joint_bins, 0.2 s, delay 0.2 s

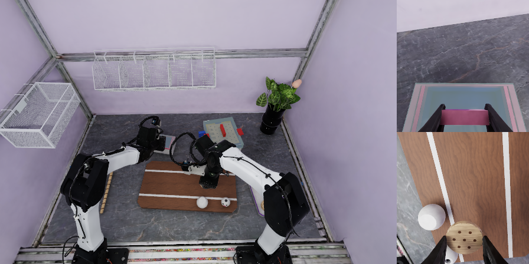R joints 35 96 75 -62 -8 -41, 256 -97 100, 2 20 -98, 97 -25 -3, 43. L joints -22 115 72 4 -9 -6, 508 126 76, 77 -15 -62, -20 -98 -1, 46. Camera -118 -63 881, 64 -1 -77, -2 -100 -1

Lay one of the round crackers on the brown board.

135 144 142 130 128 125 0 128 128 128 128 128 128 2
